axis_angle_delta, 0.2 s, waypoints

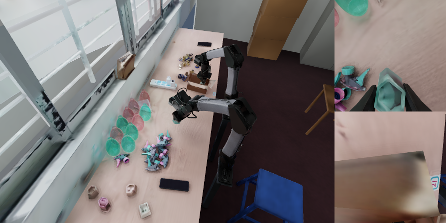R 219 -441 64, -10 -4 -99, -97 21 9, 3. L 335 40 128, 42 -29 -86, -55 -84 2, 40. Camera 195 756 949, 19 -66 -73, -96 -27 0

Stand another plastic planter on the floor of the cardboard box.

right position: 3.4 -1.5 0.4; rotation: -0.62 -0.78 -0.03 3.2; gripper: 0.0
left position: -0.4 -7.2 -0.7; rotation: -0.10 -0.27 -0.96 3.2; gripper: 2.2
